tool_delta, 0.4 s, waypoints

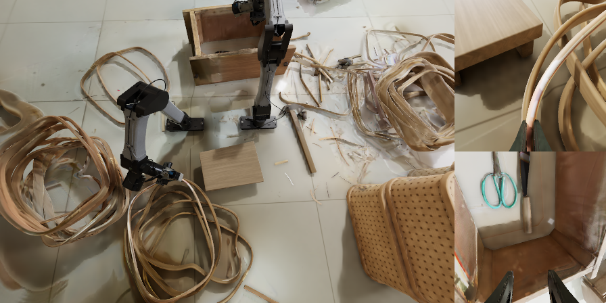R 143 634 841, -3 95 32, -6 -32 94, 37. L -201 820 105, 72 65 -24, -28 -4 -96, 8. Camera 898, 2 96 28, 100 -2 0

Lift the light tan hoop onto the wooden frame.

R500500500500500500501 L504513502499498496492
